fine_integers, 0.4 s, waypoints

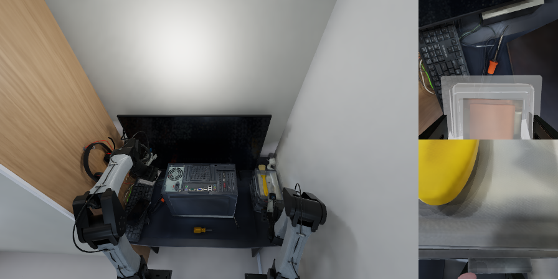R 333 -315 82, 77 -9 -63, -5 -100 8, 30. L 392 306 275, 24 -7 -97, -23 -97 1, 77. Camera -44 -24 984, 70 4 -71, 4 -100 -2
33255,-31524,8190,27539,-229,12995,3024,39197,30642,27519,30518,-3609,3927,7729

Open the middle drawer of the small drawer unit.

29187,-31567,8576,28041,-231,11711,2460,39668,25540,33562,31155,436,4867,7260
